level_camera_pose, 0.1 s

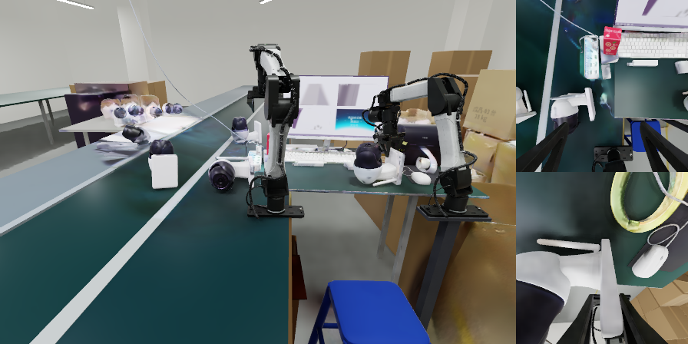R 579 368 1137, 12 97 -21, 98 -8 19, 34. L 30 175 1134, 2 86 51, 100 1 -7, 94. Camera 489, 0 37 93, 100 0 0
R645592534512597479598492519034 L508544533502586551600501493094

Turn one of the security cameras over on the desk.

R645592534512597479598492519000
